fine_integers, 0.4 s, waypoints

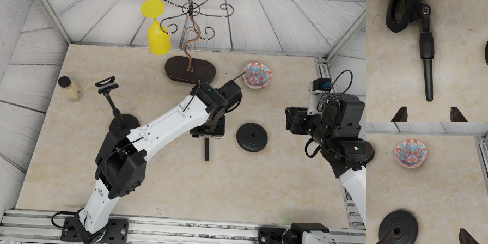R 348 -293 221, 75 0 -66, 0 -100 1, 67. L 310 -32 108, 5 -9 -99, -3 -100 9, 44. Camera 15 41 829, 42 1 -91, 5 -100 1
34793,-29296,22052,28595,91,12839,6696,30952,-3191,10803,30502,-405,858,4415

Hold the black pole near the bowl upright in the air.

30161,-32736,21252,28973,59,11844,6710,31121,-3447,8798,30680,277,861,4516
